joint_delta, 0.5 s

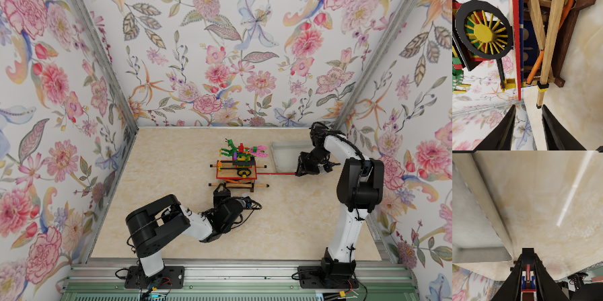R joints -3 120 97 -68 -17 87, 401 -276 71, 1 29 -96, -100 1 -1, 15. L joints -58 101 33 38 -56 62, 309 72 88, 96 3 -28, -28 -3 -96, 39. Camera -137 60 876, 64 -1 -77, 0 -100 1

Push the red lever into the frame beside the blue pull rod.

R514501499503505519485 L500500500500500500501
